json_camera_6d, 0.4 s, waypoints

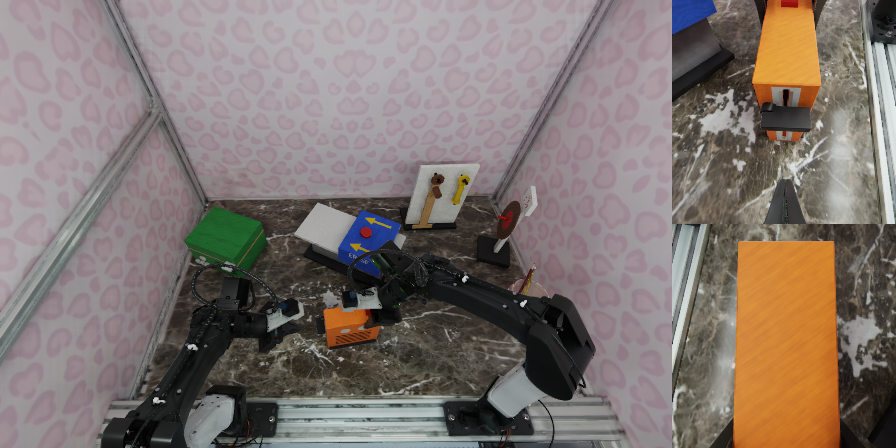R 76 236 795, -50 61 62, -18 -77 62, 50. L -100 264 777, 79 26 56, 21 75 -63, 0. Camera 887, 0 -64 -77
{"right": {"position": [0.076, 0.236, 0.795], "rotation": [-0.850, -0.200, -0.487, -0.175, -0.766, 0.619], "gripper": 0.050}, "left": {"position": [-0.100, 0.264, 0.777], "rotation": [0.582, -0.613, -0.534, 0.206, 0.747, -0.632], "gripper": 0.000}}

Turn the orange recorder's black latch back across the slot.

{"right": {"position": [0.076, 0.236, 0.795], "rotation": [-0.850, -0.200, -0.487, -0.175, -0.765, 0.620], "gripper": 0.008}, "left": {"position": [-0.113, 0.258, 0.770], "rotation": [0.563, -0.590, -0.579, 0.177, 0.770, -0.613], "gripper": 0.000}}
